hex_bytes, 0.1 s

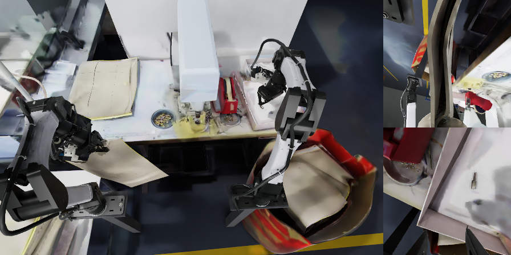R 315 743 588, -8 99 7, 82 2 56, 42. L -306 700 338, 55 84 -1, -28 19 94, 8. Camera 878, 0 85 52, 100 0 0

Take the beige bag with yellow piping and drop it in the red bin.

79A6CD78B82A8B27926DF7FE7FA80280B80880AFFF
